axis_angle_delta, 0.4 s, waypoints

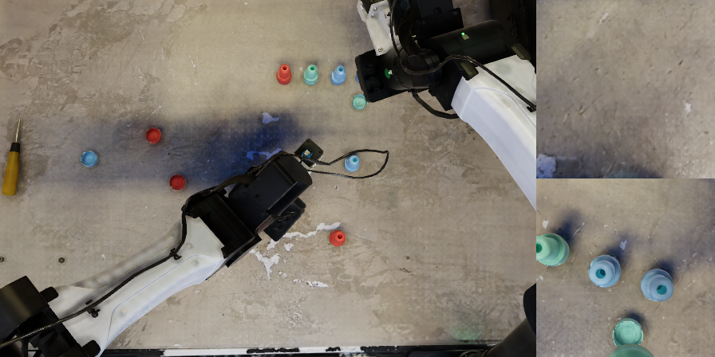R 452 -161 113, 36 12 -93, 32 -95 0, 17. L 287 -19 19, 35 -34 -88, -70 -71 -1, 43. Camera 155 11 752, 21 -1 -98, -2 -100 1

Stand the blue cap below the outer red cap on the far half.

right position: -0.2 0.1 -2.2; rotation: -0.36 0.88 -0.31 4.3; gripper: 0.2
left position: 0.0 0.0 0.0; gripper: 4.4
